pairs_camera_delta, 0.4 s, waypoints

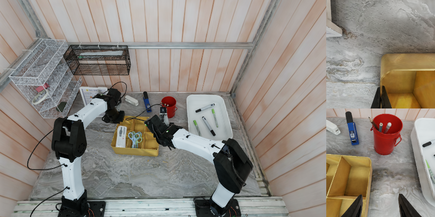R 9 93 866, 5 -16 99, 100 -2 -5, 53. L -264 81 977, 3 48 88, 100 5 -6, 3. Camera 878, 0 -64 -77

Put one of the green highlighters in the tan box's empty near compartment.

R: position x=+151 y=-40 z=+65 rotation rx=-16.2 ry=+1.1 rz=-1.5 grip=-8 | L: position x=-1 y=+7 z=-1 rotation rx=-1.2 ry=-0.4 rz=+1.0 grip=-3
